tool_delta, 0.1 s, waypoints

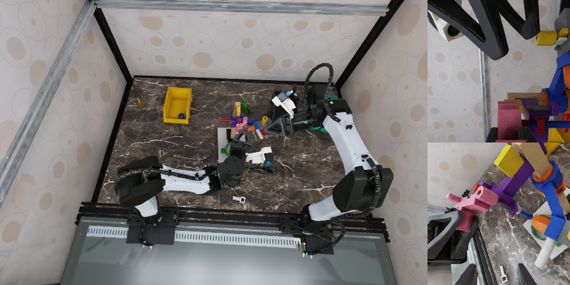R 191 708 428, -88 48 5, 40 65 65, 36. L 106 706 413, 28 -4 96, 0 100 4, 20. Camera 978, 0 89 47, 100 0 0

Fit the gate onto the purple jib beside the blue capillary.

R499500500500500500501 L502506500500501500480
